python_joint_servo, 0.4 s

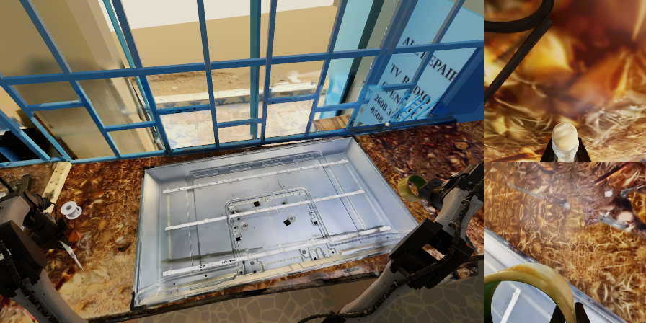R joints -53 130 120 -48 -16 11, 380 -731 146, 53 -24 -81, -76 -56 -33, 11. L joints 36 129 103 -74 1 -6, 321 533 33, -13 -12 -98, 66 -75 0, 16. Camera -43 -66 890, 64 -4 -77, -6 -100 0
right.servo_j([-0.917, 2.261, 2.101, -0.846, -0.276, 0.190])
right.gripper.move(0.011)
left.servo_j([0.621, 2.254, 1.800, -1.294, 0.020, -0.100])
left.gripper.move(0.016)

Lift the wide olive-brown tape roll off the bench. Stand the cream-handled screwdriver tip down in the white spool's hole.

right.gripper.move(0.000)
left.servo_j([0.584, 1.646, 1.235, -0.574, 0.012, -0.040])
left.gripper.move(0.000)
